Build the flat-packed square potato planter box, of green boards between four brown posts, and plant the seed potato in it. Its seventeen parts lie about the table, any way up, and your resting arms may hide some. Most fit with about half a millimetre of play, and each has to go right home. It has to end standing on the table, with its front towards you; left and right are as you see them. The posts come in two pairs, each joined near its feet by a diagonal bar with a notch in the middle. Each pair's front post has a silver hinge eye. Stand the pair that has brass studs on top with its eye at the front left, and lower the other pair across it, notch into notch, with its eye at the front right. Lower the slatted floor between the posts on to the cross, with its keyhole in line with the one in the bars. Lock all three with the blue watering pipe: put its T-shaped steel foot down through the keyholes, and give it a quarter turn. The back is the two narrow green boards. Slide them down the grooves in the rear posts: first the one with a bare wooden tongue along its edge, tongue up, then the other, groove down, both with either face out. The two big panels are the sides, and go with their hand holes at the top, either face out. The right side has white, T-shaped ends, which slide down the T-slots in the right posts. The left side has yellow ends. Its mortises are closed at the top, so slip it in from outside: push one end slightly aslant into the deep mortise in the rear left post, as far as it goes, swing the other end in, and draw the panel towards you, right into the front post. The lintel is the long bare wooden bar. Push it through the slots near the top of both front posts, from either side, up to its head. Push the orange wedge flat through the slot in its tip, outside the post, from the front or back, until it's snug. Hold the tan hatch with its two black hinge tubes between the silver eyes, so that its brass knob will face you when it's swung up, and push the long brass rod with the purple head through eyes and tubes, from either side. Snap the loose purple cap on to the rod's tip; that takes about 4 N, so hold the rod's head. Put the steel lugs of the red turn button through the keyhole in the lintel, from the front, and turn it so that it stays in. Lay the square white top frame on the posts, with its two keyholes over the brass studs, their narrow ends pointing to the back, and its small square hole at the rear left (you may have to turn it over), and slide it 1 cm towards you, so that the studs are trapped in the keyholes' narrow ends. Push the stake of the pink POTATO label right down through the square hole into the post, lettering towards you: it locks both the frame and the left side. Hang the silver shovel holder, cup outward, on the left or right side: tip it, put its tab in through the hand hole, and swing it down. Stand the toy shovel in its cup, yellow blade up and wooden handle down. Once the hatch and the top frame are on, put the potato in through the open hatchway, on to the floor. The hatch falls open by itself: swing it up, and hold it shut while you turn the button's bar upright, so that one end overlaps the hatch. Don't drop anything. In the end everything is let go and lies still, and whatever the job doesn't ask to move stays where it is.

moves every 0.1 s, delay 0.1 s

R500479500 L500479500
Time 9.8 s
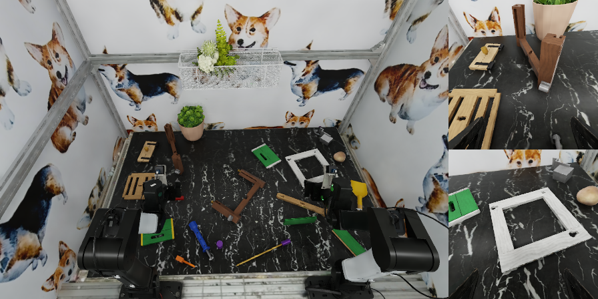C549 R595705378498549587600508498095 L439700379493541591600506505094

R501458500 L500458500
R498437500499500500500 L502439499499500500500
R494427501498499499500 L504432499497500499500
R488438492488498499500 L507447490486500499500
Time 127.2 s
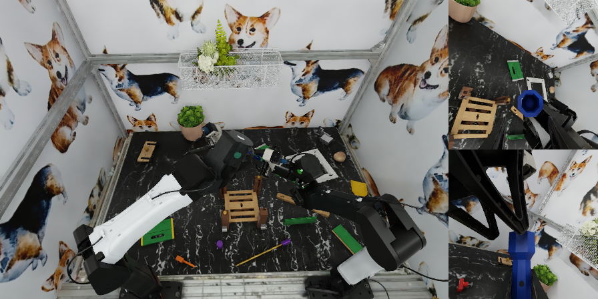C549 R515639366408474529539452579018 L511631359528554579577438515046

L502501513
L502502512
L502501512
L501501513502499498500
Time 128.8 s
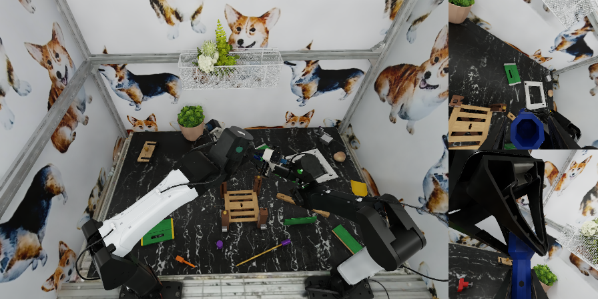C549 R515639366408474530539452579018 L513633366529552580576437514046

hold
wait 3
L499500500500500500460
L499500500500500500460
L500499500500500500474
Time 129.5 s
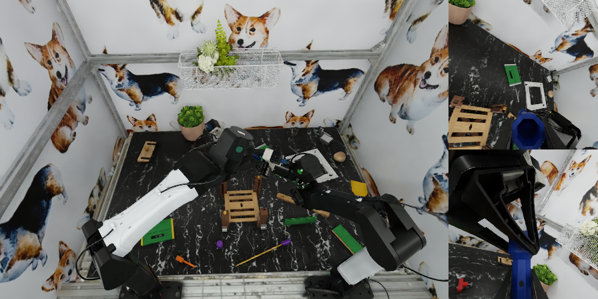C549 R515639366408474530539452579018 L512633366528552580576437514028

L500499499500500499473
L500499499500500500473
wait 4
R500500500500500499514
R500500500500500499514
R511503497500501499512
R520504494
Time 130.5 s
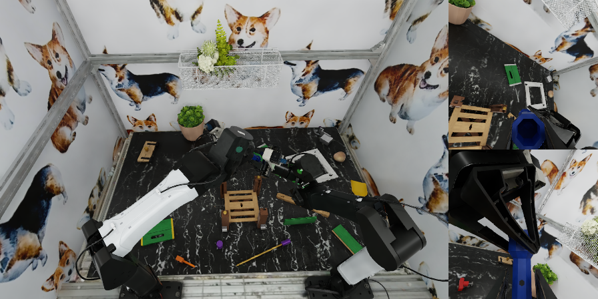C549 R515640366408475530539453579030 L512633366528552580576437514028

R519503493
R518501493
R515499491502498501500
R515500490502498501500
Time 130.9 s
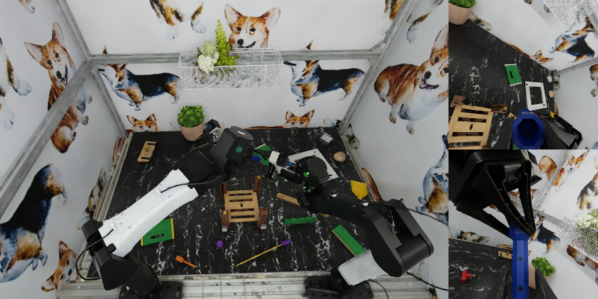C549 R521642365408477533540453579030 L512634366528553580576437515028

R514497491503498502500
R511496492503498502500
R509496492503498501500
R509496493503498501500
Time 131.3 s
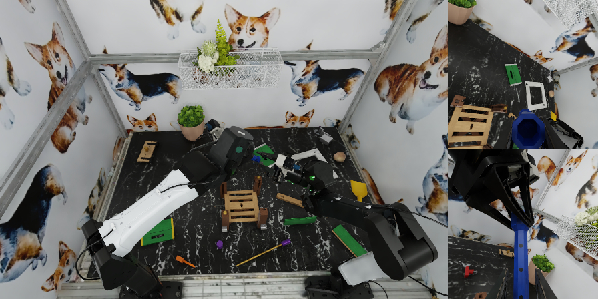C549 R525644364408477533540454579030 L512634366528553580576437515028

R509496493503498501500
R508497493503498501500
R505497494502498501500
R503495495502498501500
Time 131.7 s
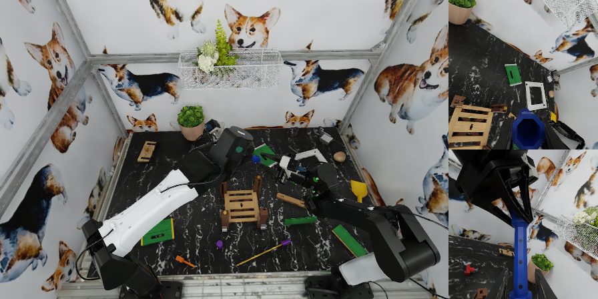C549 R527644363408476532540453579030 L512634366528553580576437515028

R502495496
R502495497
R501496497
R501496497
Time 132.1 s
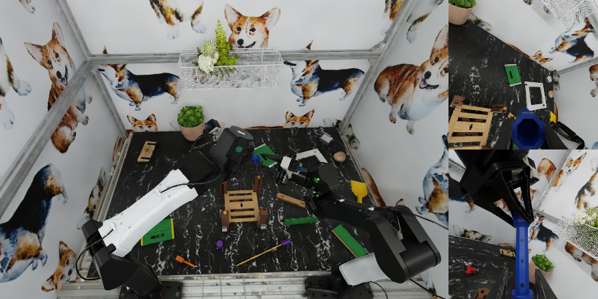C549 R528644362408476532539453579030 L512633366528552580576437514028

R501496498
R501498499
hold
hold
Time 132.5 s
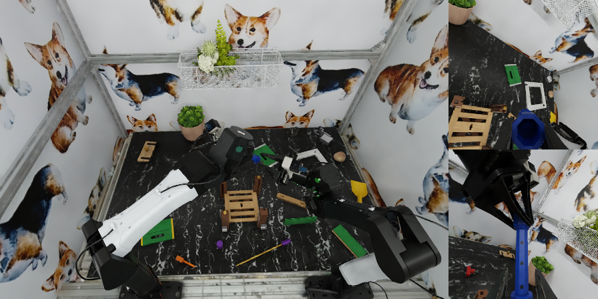C549 R528643362408475530539452579030 L512633366528552580576437514028

hold
hold
hold
R510510496497500499500 L502505497499502505490
R521520491495500498500 L504511494497503511490
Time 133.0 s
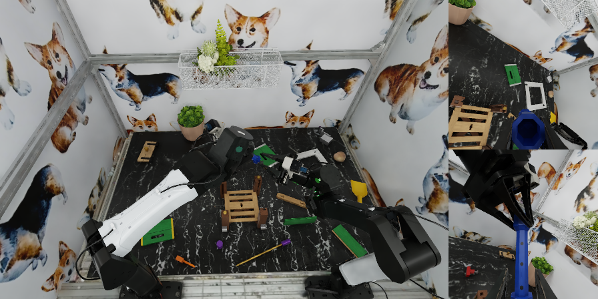C549 R528643362408475530539452579030 L512633366528553580576437515028

R527525487494500497500 L505515493497504515490
R525527484493498497500 L506522492496505520490
R520529483492497497500 L504527491495505522490
R517531483490497496500 L502527492495504523490
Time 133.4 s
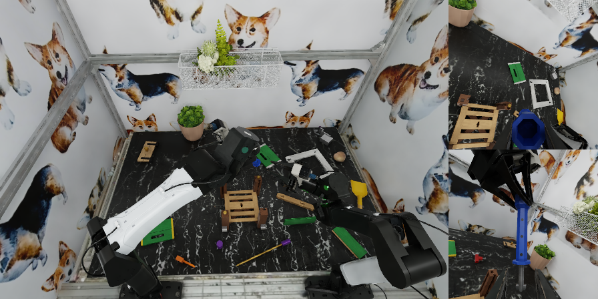C549 R537652359408480534539458582030 L514635364525557579583445513028

R516535483489497495500 L500525492495504523490
R515535484488497495500 L499525492496504523490
R514539486487497495500 L499525492496504523490
R513542486485496495500 L498525492496504524490
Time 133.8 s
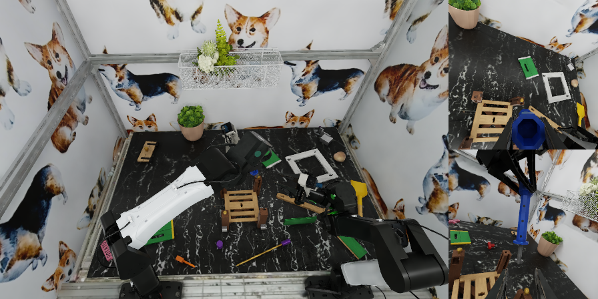C549 R544662354407488535537465586030 L516640361517563576592462511028

R512545486484496494500 L499525492495504524490
R511546486483496494500 L498525492495504524490
R511548486483497494500 L497526492495504523490
R511550486482497493500 L495527493496504522490
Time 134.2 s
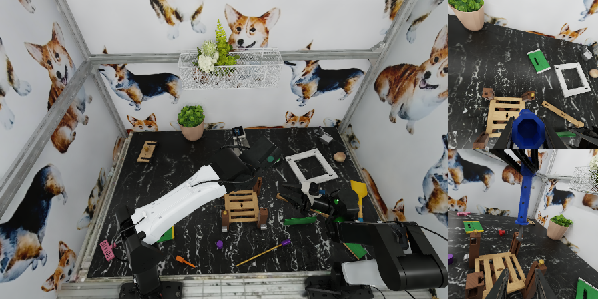C549 R549673350407497536535476590030 L518645359509568573597479508028

R510550486483496493500 L495527493496503520490
R510551485482496493500 L494526496497502516490
R509552483482496494500 L495527497498501512490
R509552482481496494500 L495527499499501509490
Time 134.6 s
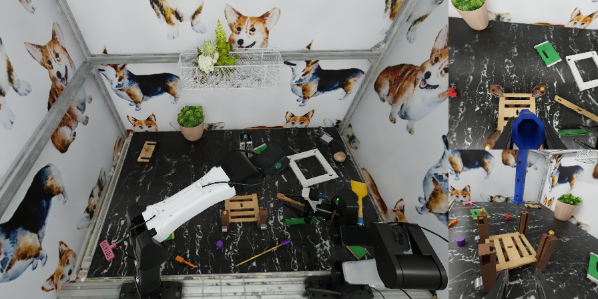C549 R553686347407508535534487593030 L518650358502571571599492506028

R505539484485496496500 L496533499499501507490
R501525487490496498500 L497532499500501504490
R498512491495496500500 L498529500
R498506494497496501500 L498523500
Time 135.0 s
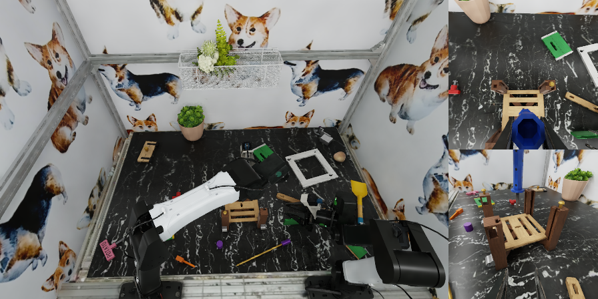C549 R555696344407517534534497594030 L517662357497573568600499506028

R498504495498497501500 L499516500
R498503495498497501500 L499512500
R498502497499497501500 L499510500
R498501498 L498509499
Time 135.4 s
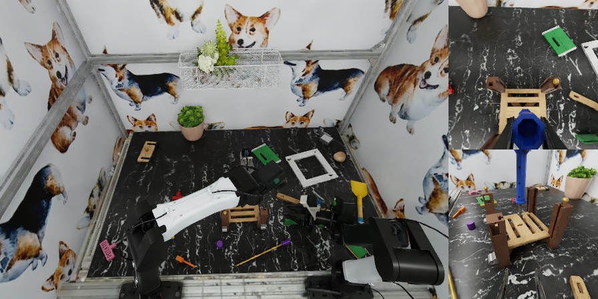C549 R555697343407518532532499595030 L517668358498573569600498506028

L496509499
R499498501 L496508498
R500497502 L495508498
R500498502 L495508498
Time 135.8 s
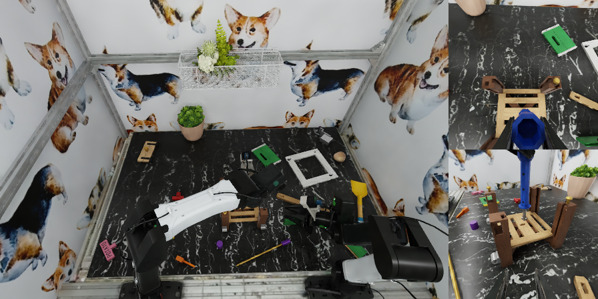C549 R555697343406517530531500595030 L518671358498572569600497506028

L495506498
L495503498
L495501498
L494501497
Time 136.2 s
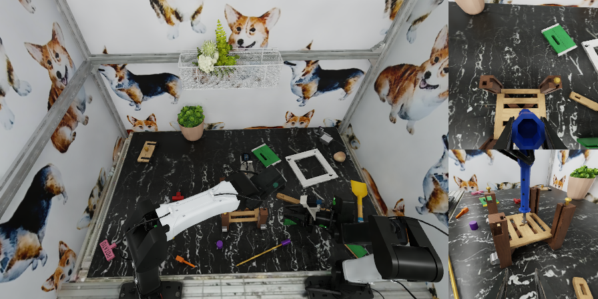C549 R555697343406517530530499595030 L518673358499572569600496506028

L493502497501501503490
L494501497501500503490
L497500498
L499499499
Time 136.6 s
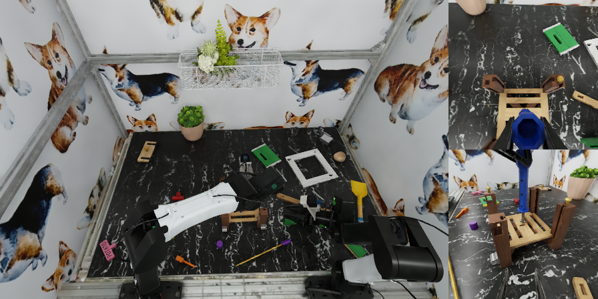C549 R555697343406517530530499595030 L517673357498572570600498505028

hold
hold
hold
L497503500499501500490
